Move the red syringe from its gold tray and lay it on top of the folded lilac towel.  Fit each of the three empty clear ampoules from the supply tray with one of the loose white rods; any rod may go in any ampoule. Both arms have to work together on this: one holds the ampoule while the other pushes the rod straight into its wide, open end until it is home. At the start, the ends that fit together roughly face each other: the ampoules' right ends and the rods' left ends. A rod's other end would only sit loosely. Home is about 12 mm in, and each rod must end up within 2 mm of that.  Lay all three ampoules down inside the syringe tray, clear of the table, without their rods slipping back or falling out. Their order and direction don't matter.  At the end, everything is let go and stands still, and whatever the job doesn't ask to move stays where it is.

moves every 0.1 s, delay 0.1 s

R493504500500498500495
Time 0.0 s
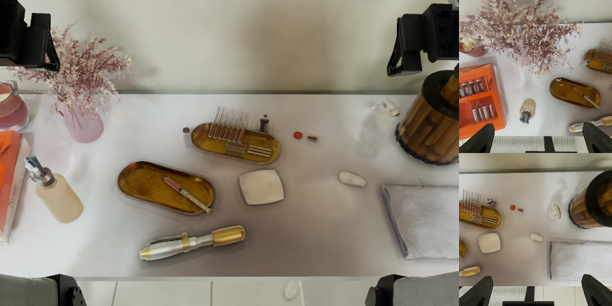C552 R572568341498590544600502500092 L435568342498588547600502500092

R486509500500497500495
R475516499500494500492
R468518497501492500492
R473512496502494500492
R473513496502495499492
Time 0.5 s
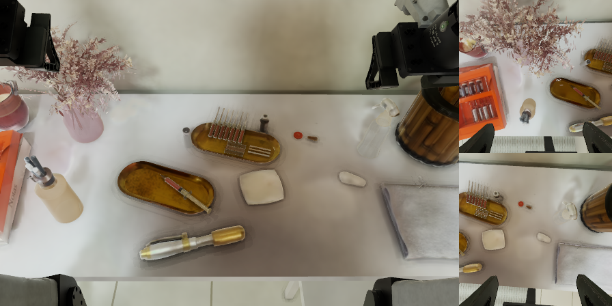C552 R563575341494590542599502511079 L435568342498588547600502500092

R470516497501494499492
R465520495501493500492
R476514496501496500492
R476513496501496500492
R473514498502495500492
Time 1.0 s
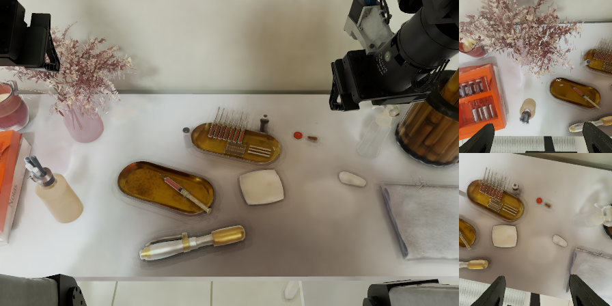C552 R551583341490591541598501521063 L435568342498588547600502500092

R466519497501493500492
R476515496501496500492
R476515496501496500492
R472516498501495500492
R466520497501493500492
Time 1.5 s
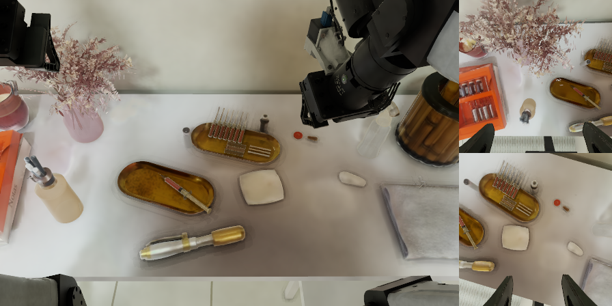C552 R539590341486590540595501531050 L435568342498588547600502500092

R475516498500495499492
R476520497499496499492
R472522499499495499492
R466526498499493499492
R475521498498495498494
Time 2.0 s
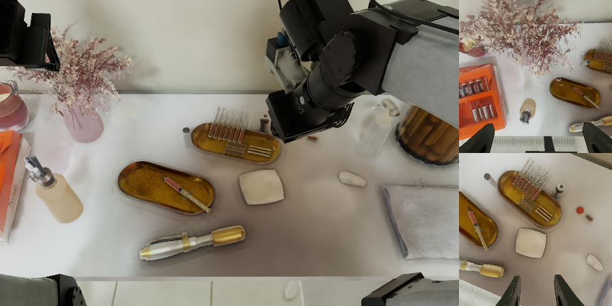C552 R526597340481590540591501541035 L435568342498588547600502500092

R476521497499495498500
R472521499500494499500
R466525498499492499500
R476522497498495499500
R476521497499495499500
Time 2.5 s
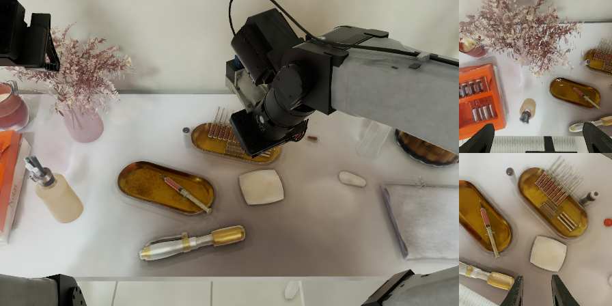C552 R513606340478590537586500551031 L435568342498588547600502500092

R472521498500494499500
R465526497499492499500
R475522496498494498500
R475521496499494498500
R471520498500493499500
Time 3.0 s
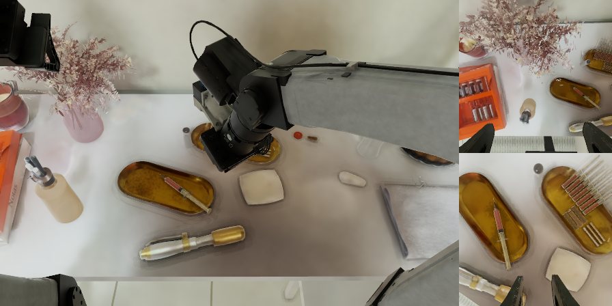C552 R501615340475591533580500560031 L435568342498588547600502500092

R466523498500491499500
R474518499500493499500
R475511501501494501500
R474506502502494502500
R473505502502493502500
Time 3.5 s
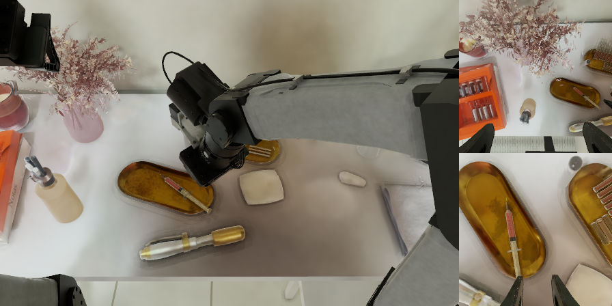C552 R492625338474592530575500566031 L435569342498588547600502500092

R475504502501494501500
R478501503502495502500
R482497503502496502500
R484497503502496502500
R484497503502496502500
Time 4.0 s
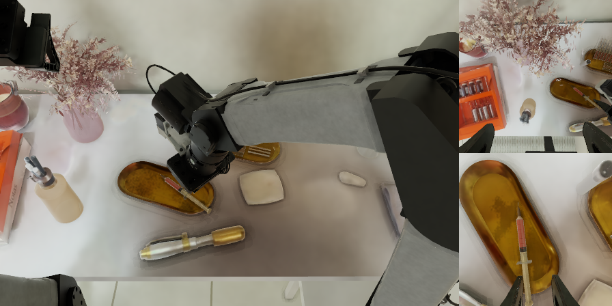C552 R487628338474592528572499569031 L435569342498588547600502500092

R483498503502496502500
R483499502502496502500
R482498503502496502500
R485497503502496502500
R487495503502497502500
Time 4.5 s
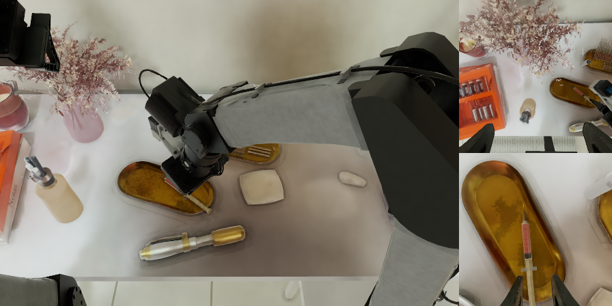C552 R485630338474592528571499571031 L435569342498588547600502500092

R489494503502497502500
R489494503502497503500
R489494503502498502500
R490495503501498502500
R492496502
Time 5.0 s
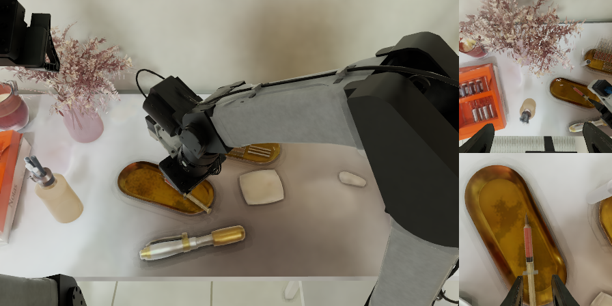C552 R482629339472592529569499572031 L435569342498588547600502500092

R496498500
R497499499
R498499499
hold
hold
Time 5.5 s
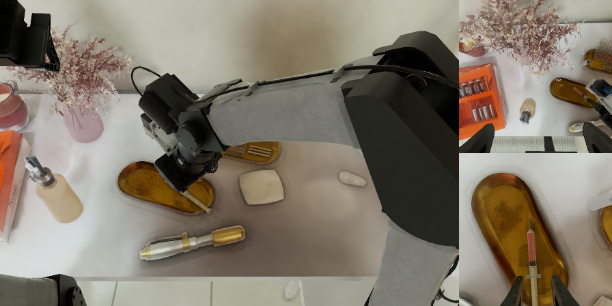C552 R481628339471591529569499573031 L435569342498588547600502500092

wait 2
R498505500500499500500
R496509501
R493516501500497500500
R493519500500497500500
R495516499
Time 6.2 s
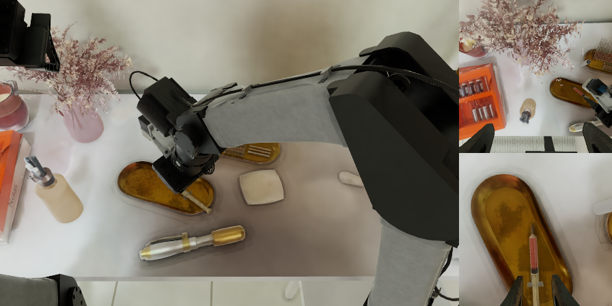C552 R479631340470591528568499574031 L435569342498588547600502500092

R500515497
R502515497
R504516497
R506518495498499497500
R507519494498499497500
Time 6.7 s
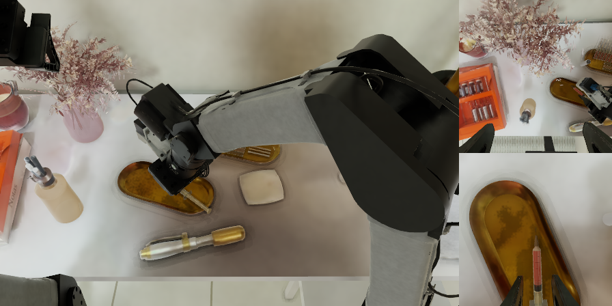C552 R477635341468590529566499575031 L435569342498588547600502500092

R508519494498500497500
R508519494498500497500
R509518493498500497500
R509515493498500497500
R509512493498500497500
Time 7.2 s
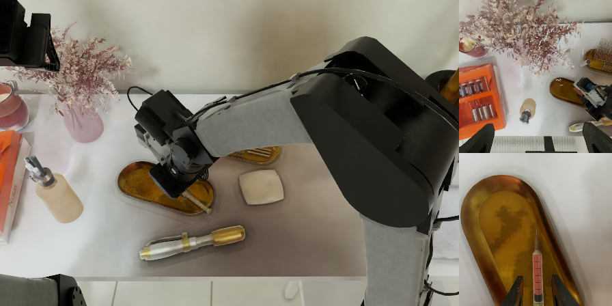C552 R476638341468590529566499575031 L435569342498588547600502500092

R508511494
R508511494
R508511494
R507509495
R504505497
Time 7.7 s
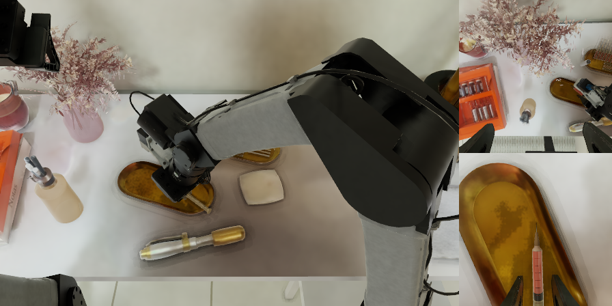C552 R478640340470591528566499575031 L435569342498588547600502500092

R502502499
hold
hold
R500500500500500500495
R500499500500500500495
R500499500500500500492
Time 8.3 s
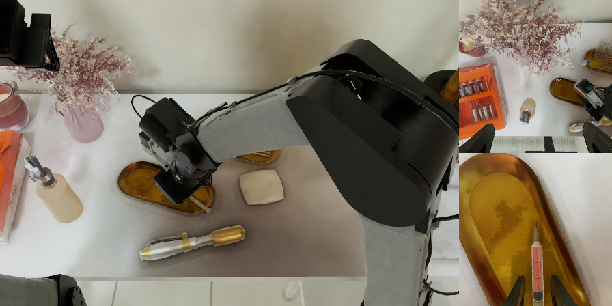C552 R478640340470592527566499575026 L435569342498588547600502500092

R500499500500500500492
R500499500500500500492
R500499500500500500492
R500499500500500500493
R500499500500500500494
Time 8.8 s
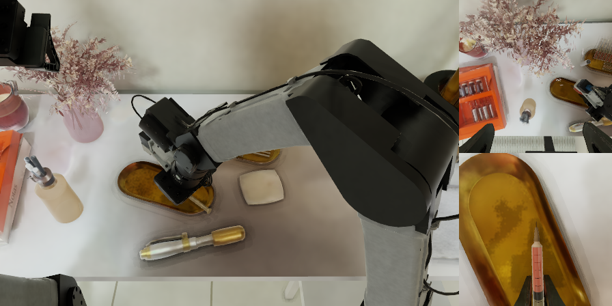C552 R478640340470592527566499575012 L435569342498588547600502500092

R500499500500500501495
R500499500500500501495
R500499500500500500495
R500499500500500500495
R500499500500500500506
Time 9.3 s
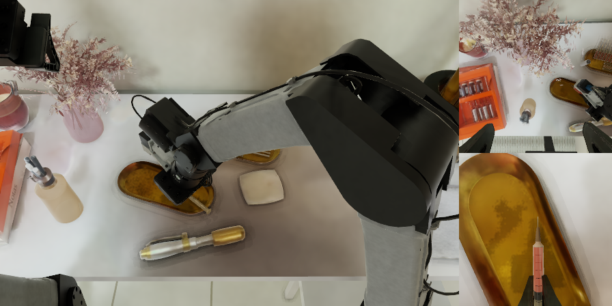C552 R478641340470592527566499575009 L435569342498588547600502500092

hold
hold
hold
R499493501501500501500 L506505502499504500495
R498486501502500502500 L512510505498509500495
R497472503504500505500 L521519508497516500492
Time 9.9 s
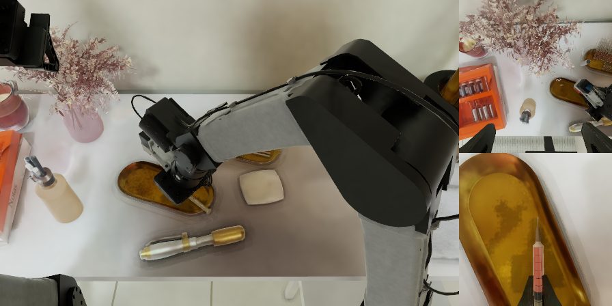C552 R478641340470592527566499575009 L435569342498588547600502499089

R495457505506500507500 L529525512497522499492
R508454504506500508500 L534528513496526499492
R522459502505500507500 L535528513496527498492
R524473500503500504500 L528520510497521498492
R532486501 L525518508498520498492
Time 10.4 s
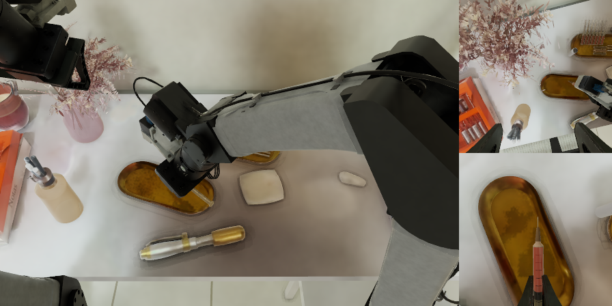C552 R481629339465588531565499576009 L445579345509591540597501474074

R537493500 L526517509498520498492
R541494499 L527518509498521498492
R540490501 L527520509497520498492
R540490500502499502500 L527519508498520498492
R542491499 L527519508498520498492
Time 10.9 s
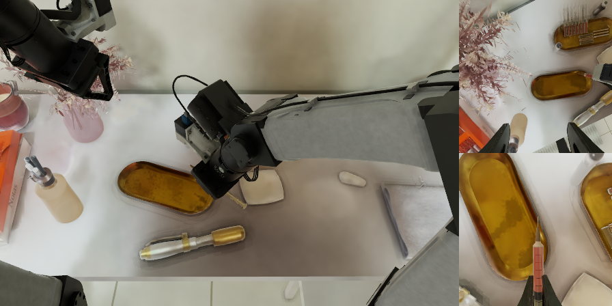C552 R499629337466589531566499575009 L454586349519593533588499452057

R529492500 L521514505499516498492
R530494499 L521514505498516498492
R534495497500498501500 L523515506499517498492
R543496496 L526518508498519497492
R530494499501498502500 L521514506499515497492
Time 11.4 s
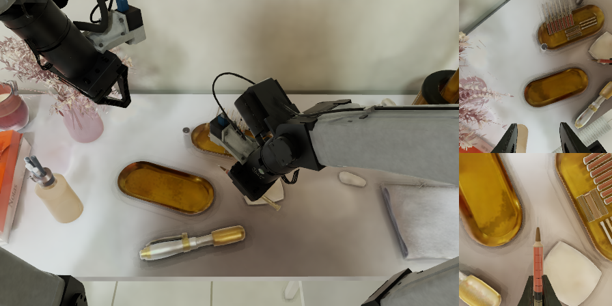C552 R513628335467590530566500575009 L460592351524594526578497438044

R529494498502497502500 L521514505498516497492
R533496496501497502500 L524514506498517497492
R541496495 L527517508498519497492
R530495497502497501500 L522511508500515497493
R529495497502496501500 L522508509501516497500
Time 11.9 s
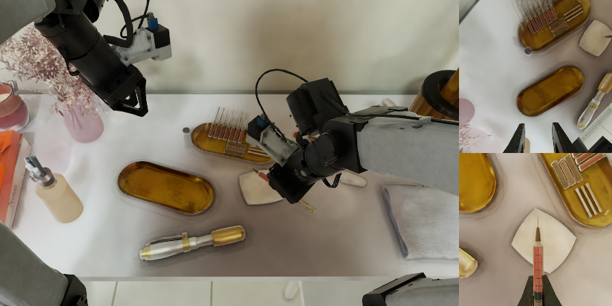C552 R528628334467590529567500574009 L467600352528595515566492425029

R532496496501496501500 L524508509501517496500
R540497495501497501500 L527511512500519496500
R528496497503497502500 L523506511502515496500
R528496497503496502500 L523504511502515496500
R532496495502496502500 L524504512502516496500
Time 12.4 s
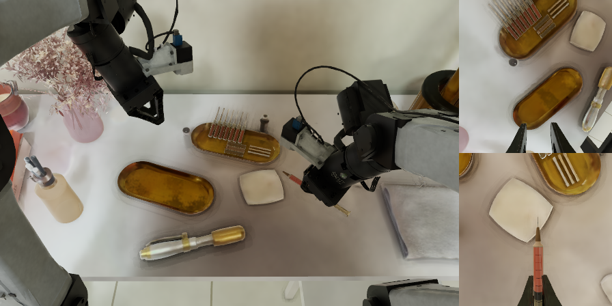C552 R542628332468590528567501574009 L473606354531595506552488415026

R539497495502496501500 L527508513501519496500
R527495498504495501500 L523507509500516496500
R527494500505494501500 L523507508500516496500
R532494499504495501500 L524506509501516495500
R540494500503496501500 L527509510500518495500
